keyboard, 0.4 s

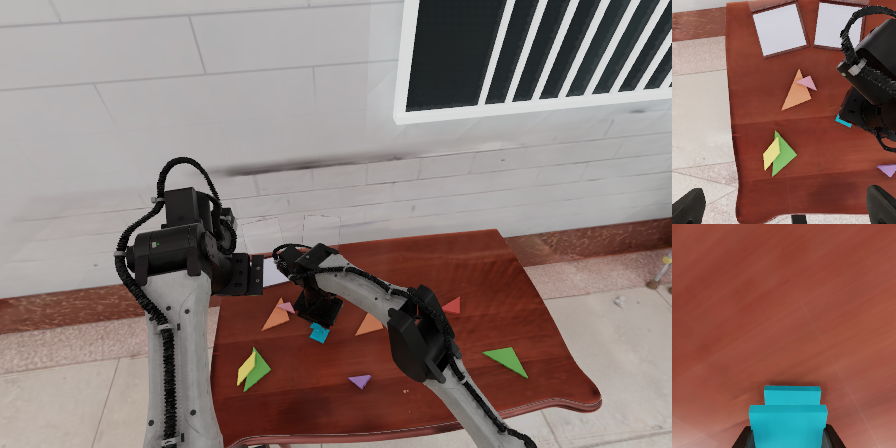R -59 782 430, -1 100 3, 91 2 -41, 37. L -203 516 368, -1 89 46, 100 0 2, 94. Camera 824, -2 71 70, 100 2 0

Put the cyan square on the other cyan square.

R> r1 x4
